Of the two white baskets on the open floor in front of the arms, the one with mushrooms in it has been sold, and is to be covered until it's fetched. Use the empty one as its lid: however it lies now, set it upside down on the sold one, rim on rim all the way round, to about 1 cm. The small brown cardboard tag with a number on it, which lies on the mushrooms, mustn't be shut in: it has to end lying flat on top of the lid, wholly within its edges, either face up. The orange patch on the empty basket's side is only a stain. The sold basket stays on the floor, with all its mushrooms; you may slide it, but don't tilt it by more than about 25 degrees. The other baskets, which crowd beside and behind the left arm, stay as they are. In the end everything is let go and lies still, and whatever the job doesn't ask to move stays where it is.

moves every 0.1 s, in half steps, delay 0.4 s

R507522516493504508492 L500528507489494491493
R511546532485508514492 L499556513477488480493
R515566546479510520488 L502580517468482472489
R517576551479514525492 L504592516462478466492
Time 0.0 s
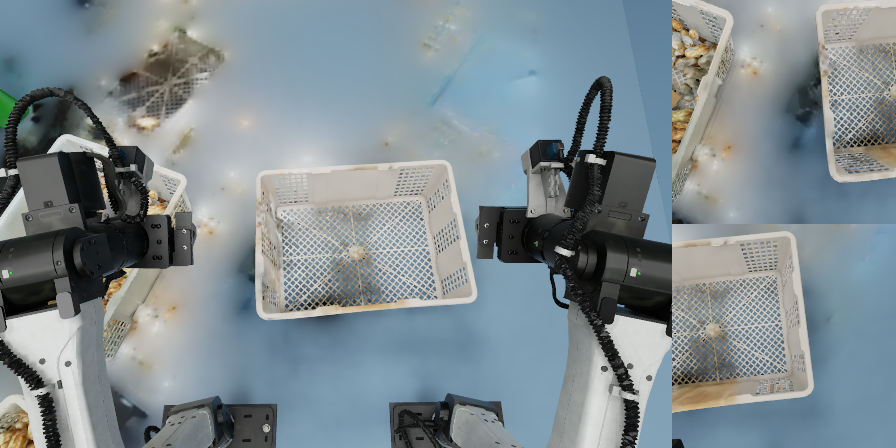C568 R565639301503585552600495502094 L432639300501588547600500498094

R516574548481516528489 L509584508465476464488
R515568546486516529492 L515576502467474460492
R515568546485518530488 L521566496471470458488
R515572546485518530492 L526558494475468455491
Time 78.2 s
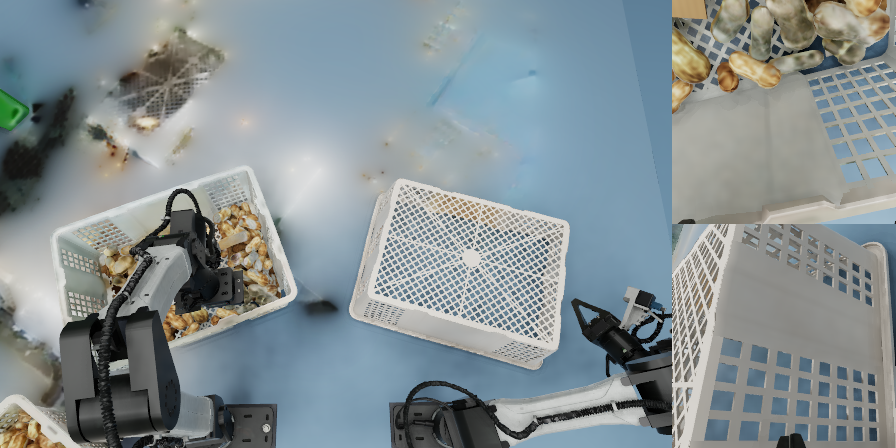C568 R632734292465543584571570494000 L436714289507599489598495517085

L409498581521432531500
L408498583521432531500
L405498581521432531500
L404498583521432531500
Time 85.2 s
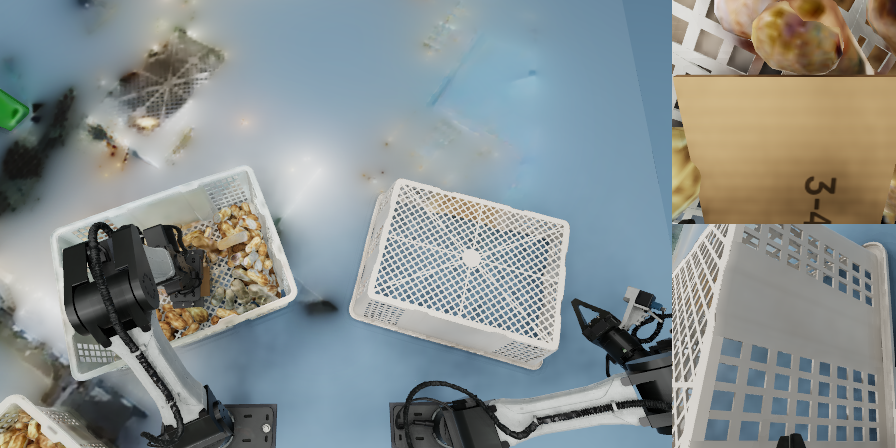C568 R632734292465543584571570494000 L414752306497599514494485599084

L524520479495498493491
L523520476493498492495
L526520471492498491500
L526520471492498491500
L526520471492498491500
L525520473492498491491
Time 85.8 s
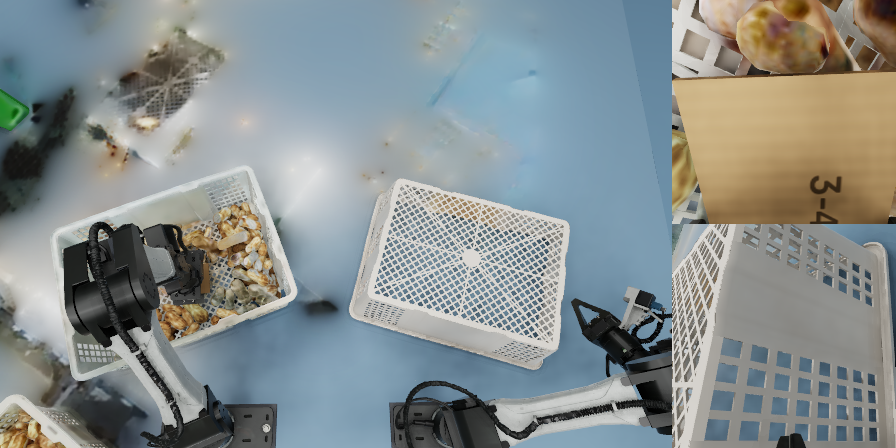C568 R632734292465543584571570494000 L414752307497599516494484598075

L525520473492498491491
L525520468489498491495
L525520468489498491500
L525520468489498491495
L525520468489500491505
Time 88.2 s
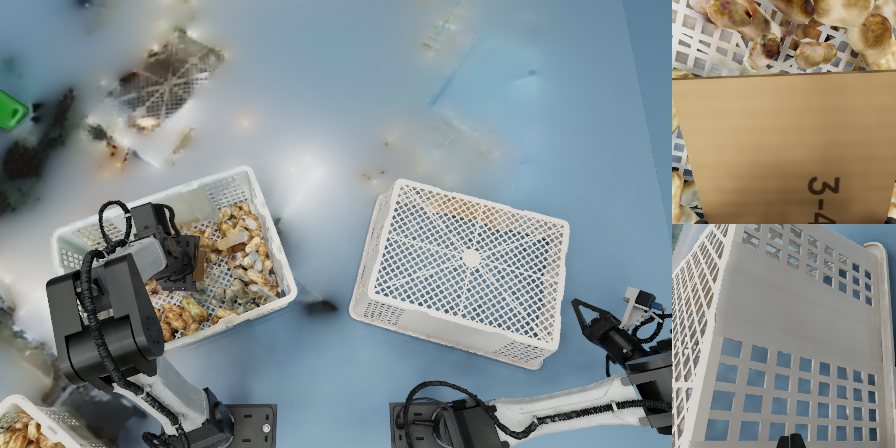C568 R632734292465543584571570494000 L418729310497598518507482598071

L566446510498542496500
L552452509499532497500
L566450513501538498500
L571450509499542497500
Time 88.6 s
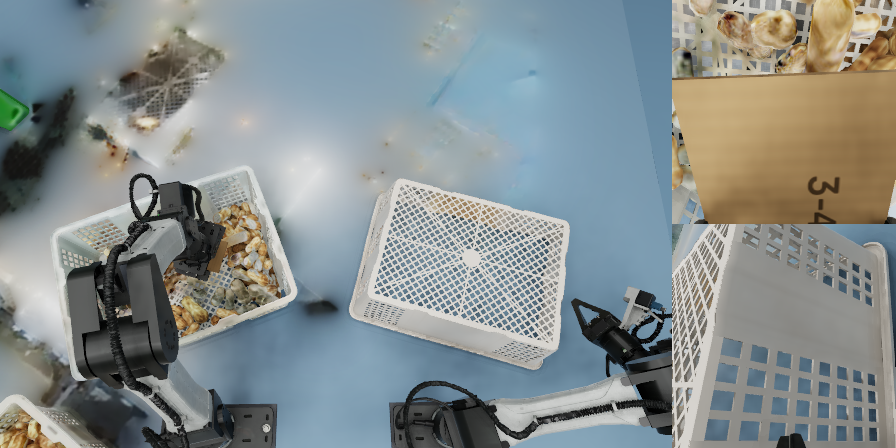C568 R632734292465543584571570494000 L428723315500599514529487595071

L584446511499548497500
L592444512499554497500
L566460501498538496500
L563466495495538497500
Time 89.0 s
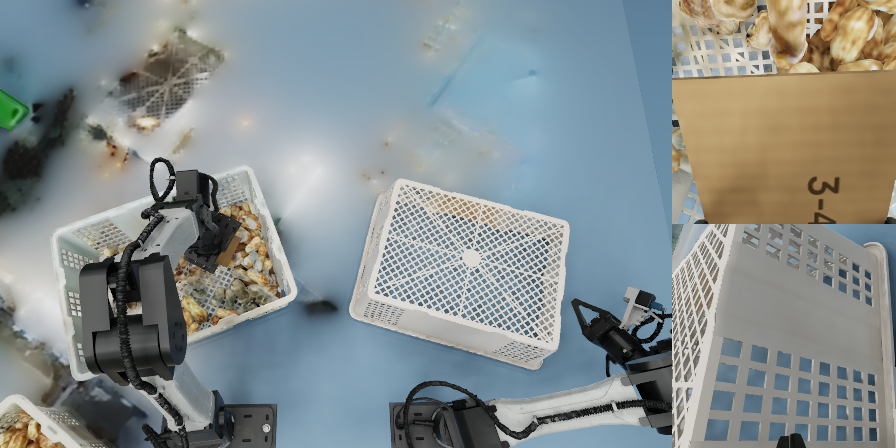C568 R632734292465543584571570494000 L436719318502599511547489587071

L570470492492540498500
L557476494493532496500
L571480493493538496500
L574486488489542498500
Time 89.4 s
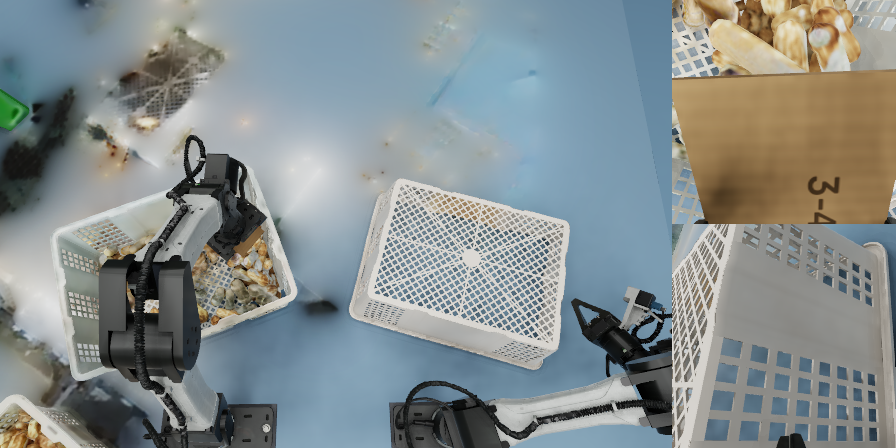C568 R632734292465543584571570494000 L447712322503599511567489573071

L558490487490532497500
L572488488492538498500
L574486485492540498500
L559490486492532498500
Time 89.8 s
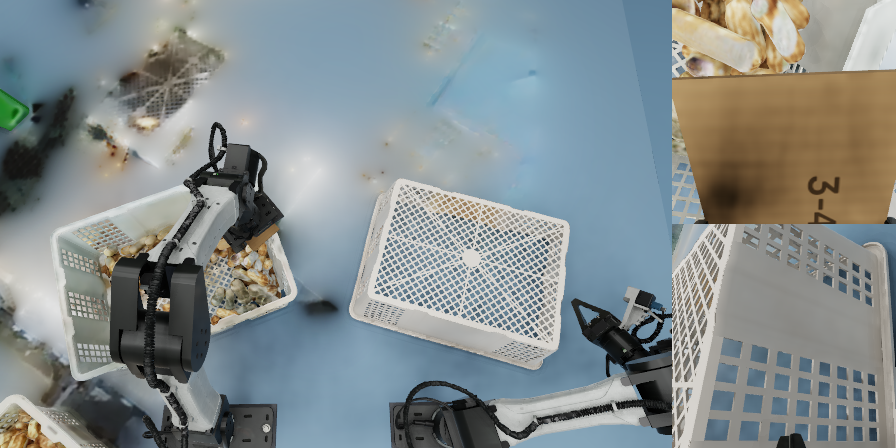C568 R632734292465543584571570494000 L456708324504599510579490560071

L569490485494538499500
L575490483491540499500
L559492486494532499500
L569492485494538499500
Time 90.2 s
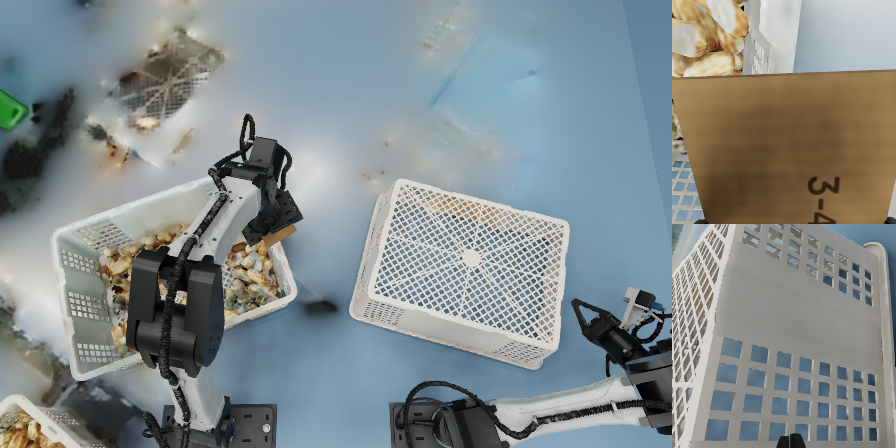C568 R632734292465543584571570494000 L464706326505600508588492547071

L572494479493540500500
L559494486493532500500
L569496480496536500500
L571498474495540501500
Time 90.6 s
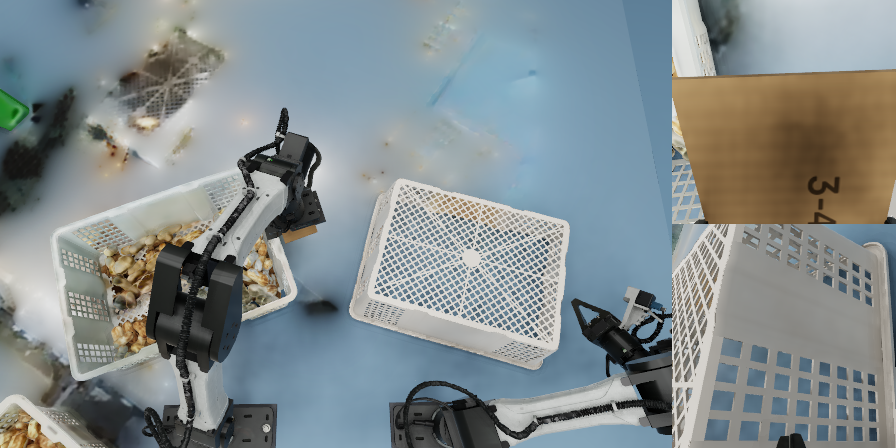C568 R632734292465543584571570494000 L476704327506600507596493527071

L556498479495534501500
L568498479495538501500
L571500477495540501500
L559500479495532501500
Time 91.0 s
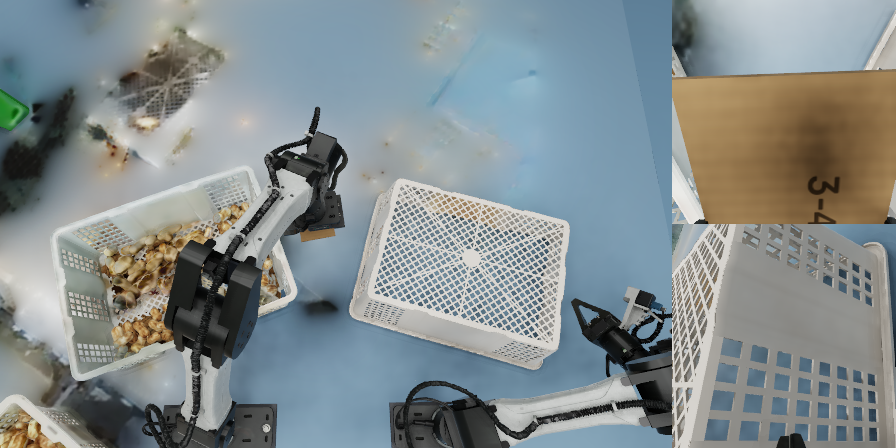C568 R632734292465543584571570494000 L487703327506600505599494509071

L567502472496536502500
L570504471496538502500
L560504477497534501500
L563506474499536502500
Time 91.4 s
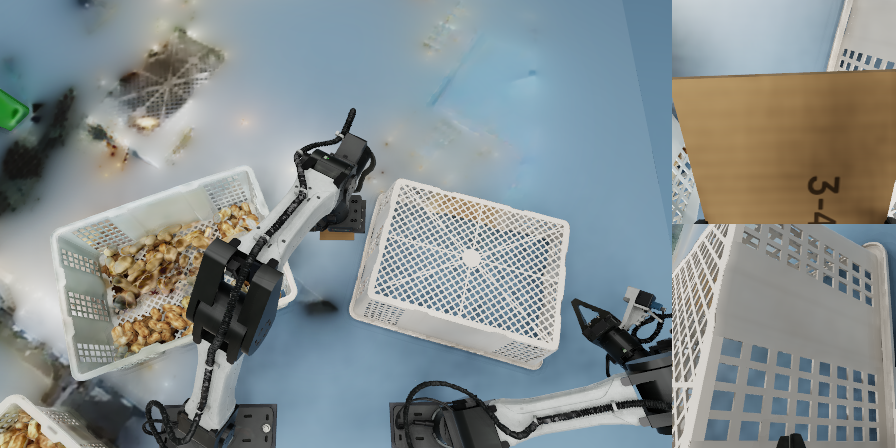C568 R632734292465543584571570494000 L498703326506600505599494490071

L565508471500538504500
L560506477501534503500
L567508472501536503500
L566510469502538504500
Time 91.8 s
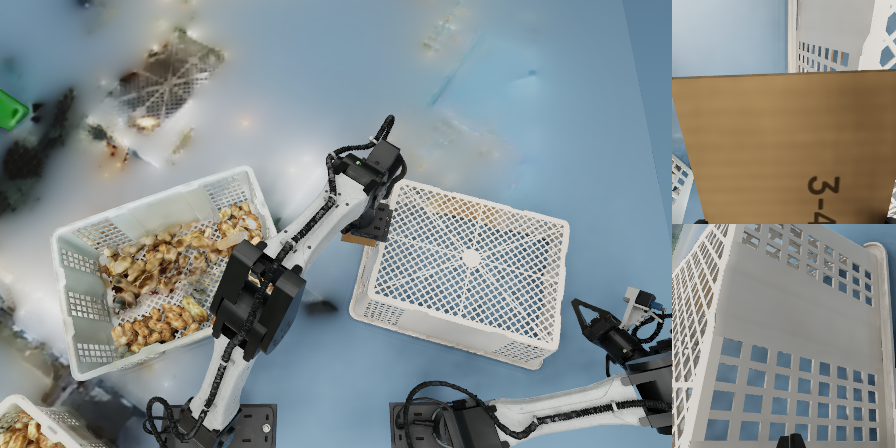C568 R632734292465543584571570494000 L510703325507600504596494472071

L556508475502534504500
L561510471502536504500
L565512471504538505500
L558510476505534503500
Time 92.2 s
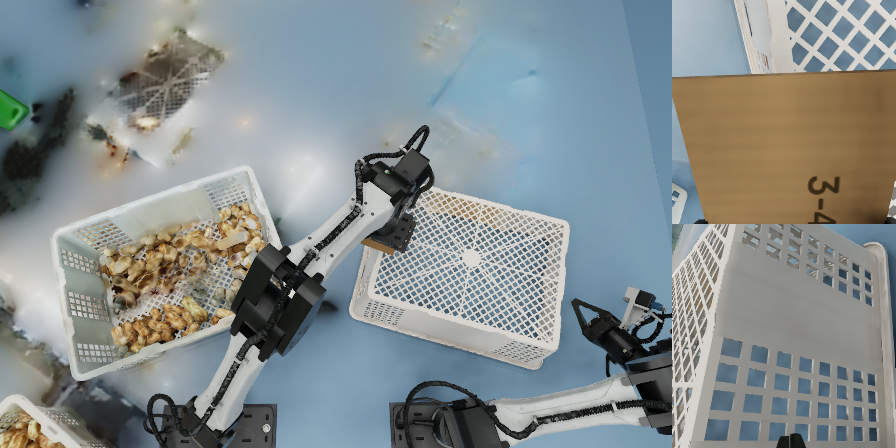C568 R632734292465543584571570494000 L520704322508600505590495457071

L562516469505536503500
L561518466505536503500
L558516471505532503500
L547528472505528503500
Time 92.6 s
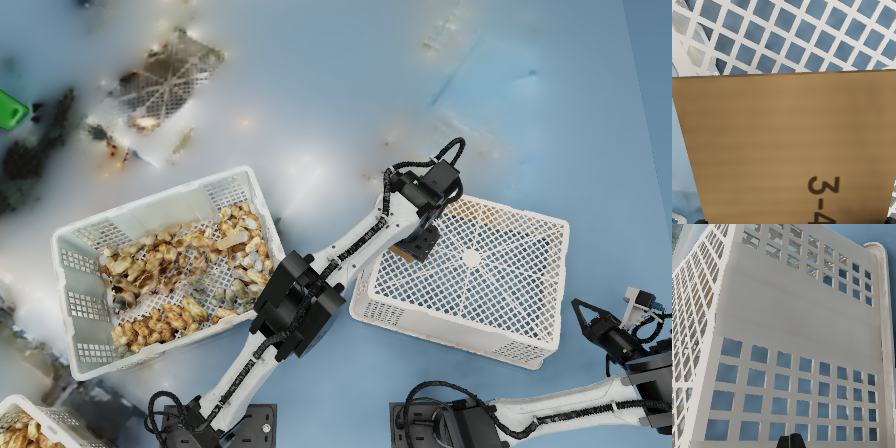C568 R632734292465543584571570494000 L533705320510599507579496439071

L532534477504522505500
L523536484503516502500
L519536490503512502500
L515536495503508499500
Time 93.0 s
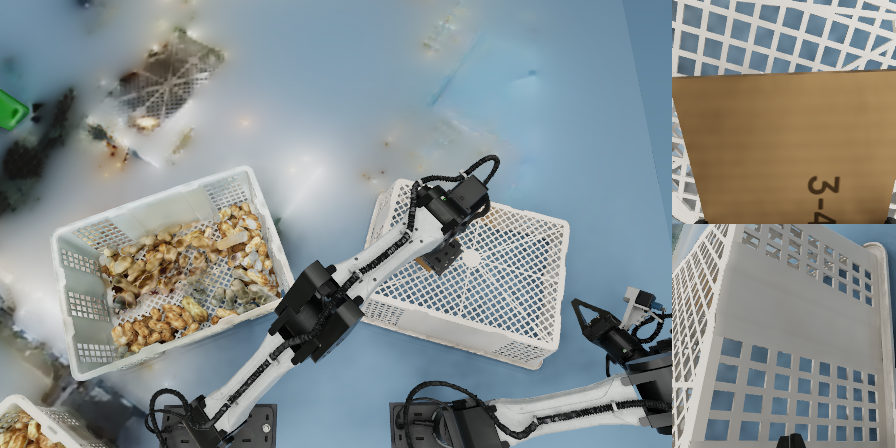C568 R632734292465543584571570494000 L543707316511599509569498428071

L511534497503506499500
L509536496
L505536496
L505538496
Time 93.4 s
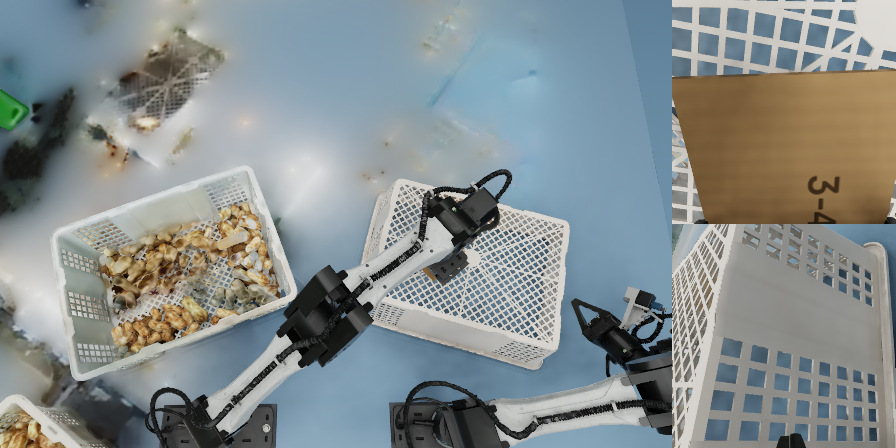C568 R632734292465543584571570494000 L547710313510599508562500421071

L504540493
L506534494
L504530493
L504524493
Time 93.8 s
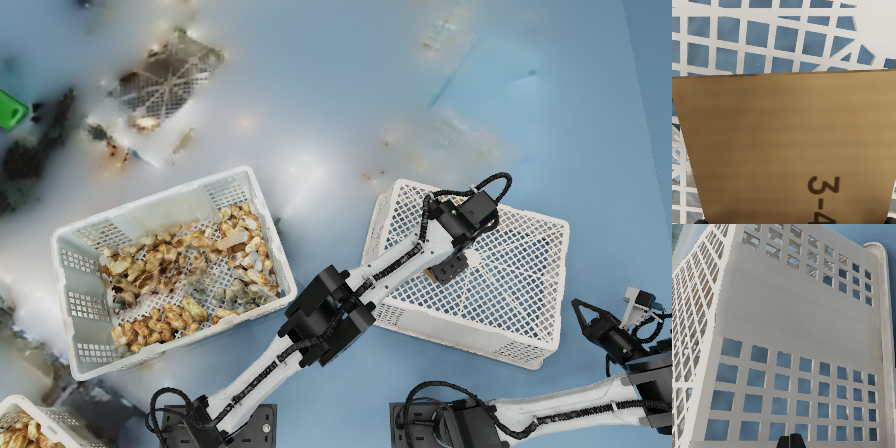C568 R632734292465543584571570494000 L548713313511599509561500420071

L504522493
L502522492
L502522492
L502520492
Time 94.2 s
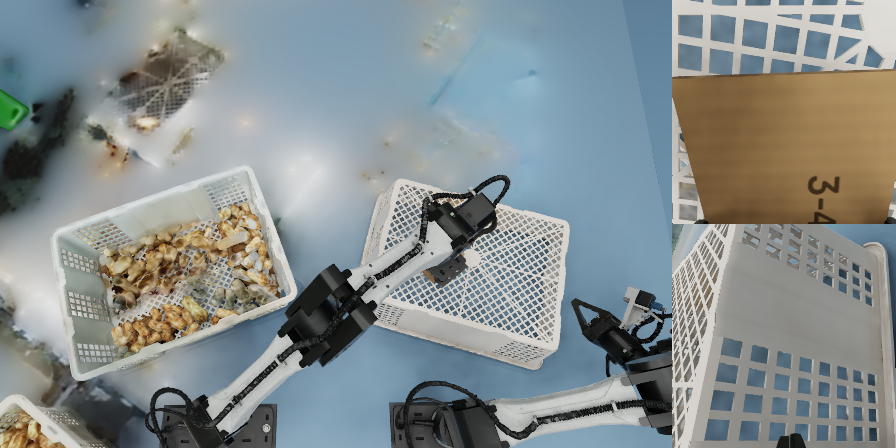C568 R632734292465543584571570494000 L548715313511599509560500420071

L502512497
L500504500
hold
hold
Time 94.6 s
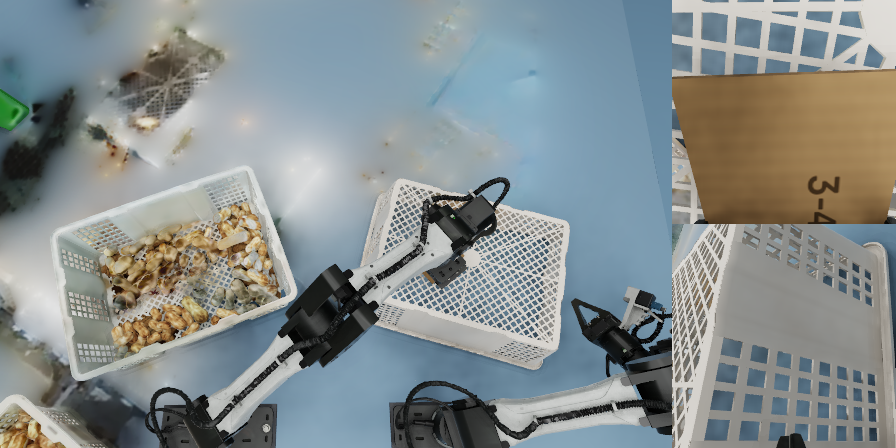C568 R632734292465543584571570494000 L548716313511599509560501420071

hold
L499496502
L499496502
hold
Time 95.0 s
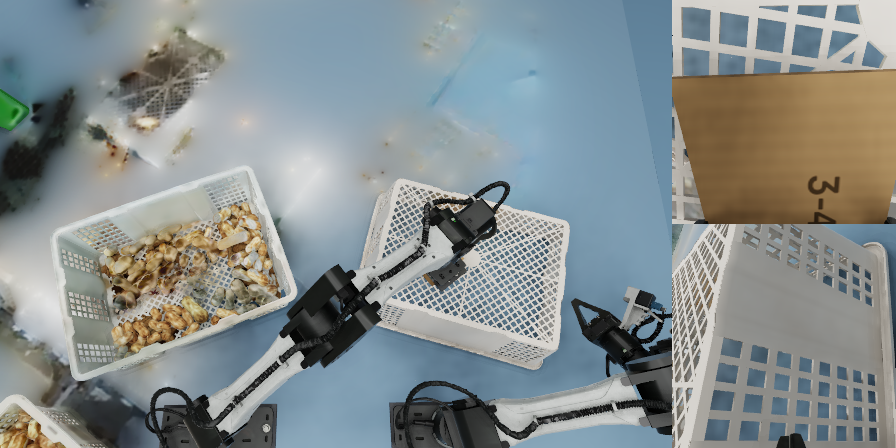C568 R632734292465543584571570494000 L549718312511599509560501420071

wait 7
R507502500500502504500 L499474502498498499514
R512504500498506508500 L499450506498498499514
R519506499496508511500 L490430525493486489500
R522510499495512516500 L477420540486476480494
R523512497494512518500 L456446548476466477484
R518518497492512521500 L450452554473460471486
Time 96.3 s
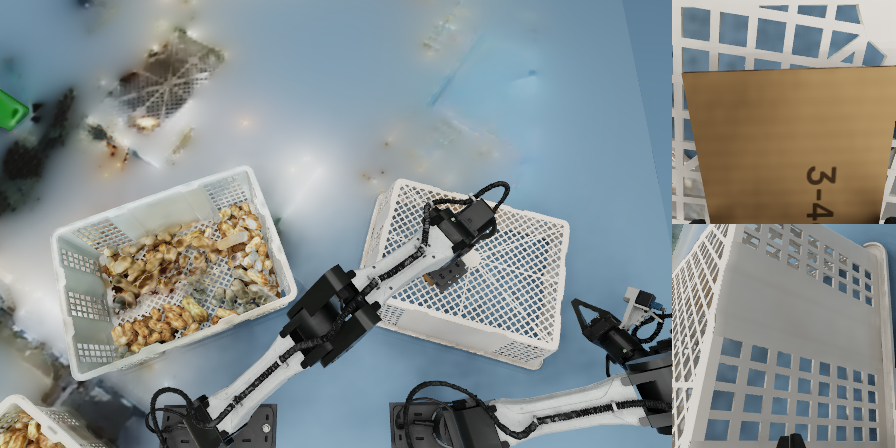C568 R632734292465543584571570494000 L549717312511599509560501420079

R514524496493512524500 L460454553473460463484
R508526498493512524500 L471454541474462457490
R505526499494512527500 L484452539476462454484
R505524499494512527500 L490448545481462450489
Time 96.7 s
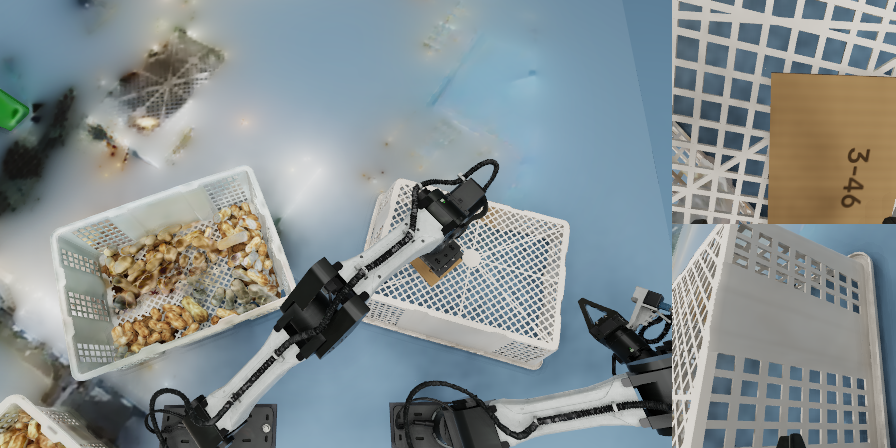C568 R635733292468543584569571490000 L544713319514599506567495426071

R507524500495512525500 L493448552483462446483
R504524500494512527500 L491450552483464446488
R502524501494510527500 L492452553484466444482
R501524503495510525500 L492456553484466444488
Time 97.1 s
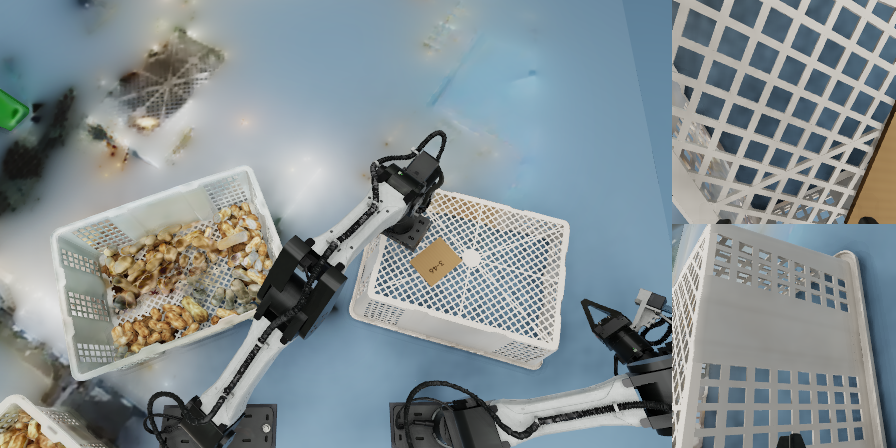C568 R637735291469544584563576485000 L533715326524597496580478444051

R496524502494508527500 L493460549484468444481
R493524505494508527500 L493460549485470443487
R492526507496508528500 L495466545486472441488
R486526508495508529500 L495476541484474440494
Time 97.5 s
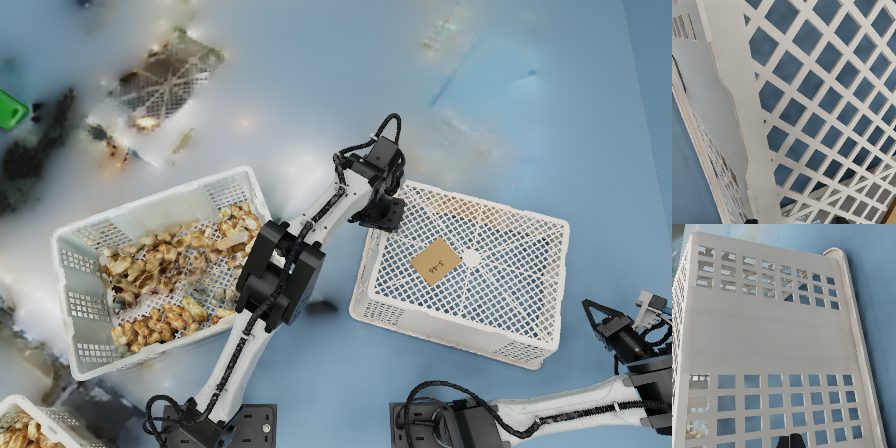C568 R638736291469544584557580480000 L525718333541591493584459464029

R485526510495506529500 L497490533482476439491
R485526510496506528500 L497502529481480438495
R484524512496506528500 L499528513478484439500
R481524512496504528500 L497552501473488438500
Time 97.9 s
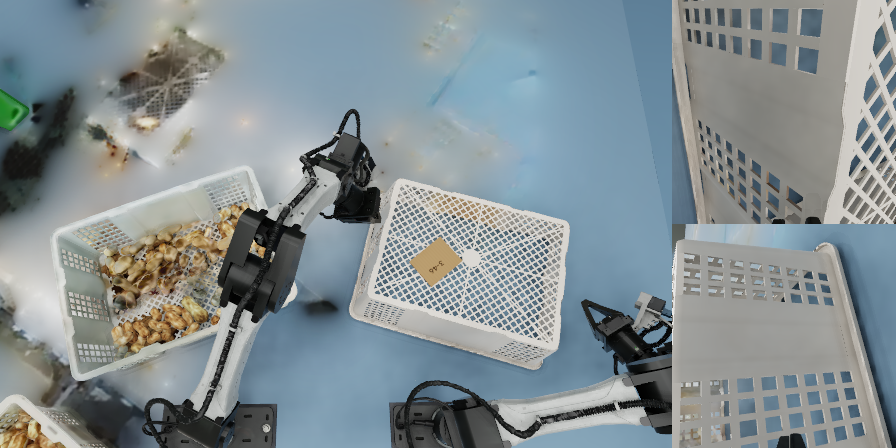C568 R638738291469544584551583476000 L519722338556582493580443481010

R481520512496502523500 L502542489477494452500
R481520512496502523500 L504534481479498456500
R481520512497502521500 L507516483486500457500
R481520512497502521500 L505514484489500459500
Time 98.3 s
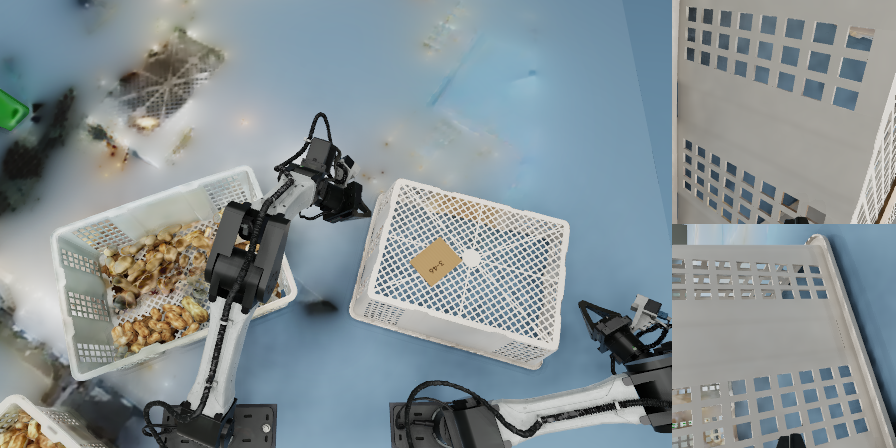C568 R637740291468543584543586472000 L516726342574567496567426497000

R482520511498502520500 L498520483487500462500
R482518511497502517500 L496512486489500471500
R482504511498502515500 L505484491493502475500
R480492511499500513500 L510460494496504479500
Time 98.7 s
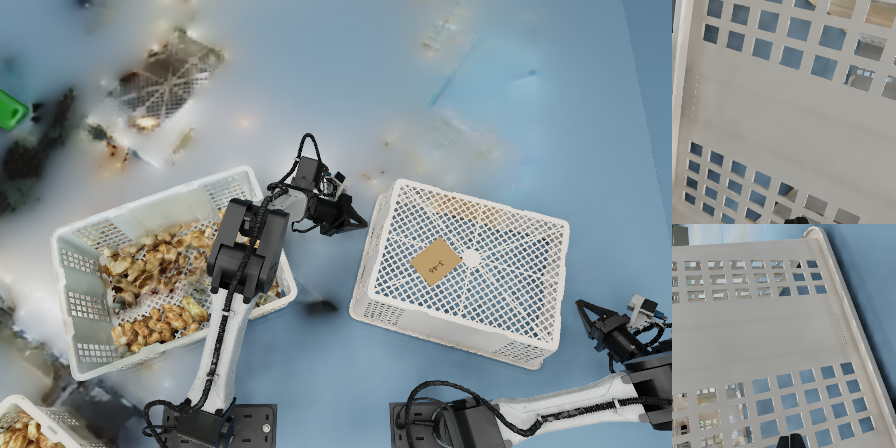C568 R636741292466543584537588470000 L514738339585552493553416509000

R477480512500500512500 L515448495497504482500
R475470511501500510500 L516438493497504485500
R481468512500500507500 L515440495499504486500
R495468513 L513436501502504485500
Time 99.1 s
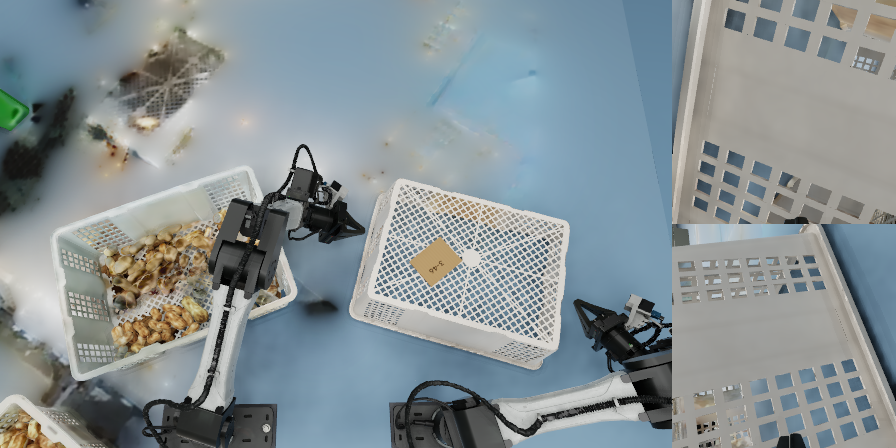C568 R635741292465543583534589468000 L514742337589546492546412514000

R500472512 L514434508505504484500
R498480511 L514434508506504482500
R497482510 L512436507505504484500
R497482510 L512438507505504484500
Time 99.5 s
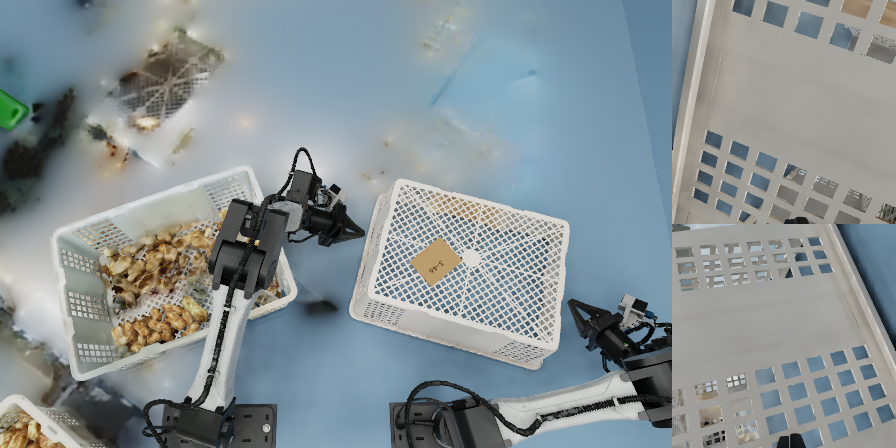C568 R632741292463543583531589468000 L513743336589545491546413517000

R498484508 L512442507506504485500
R497486505 L509460505504502489500
R496492502 L505484499500502493500
R496498500 L501504494
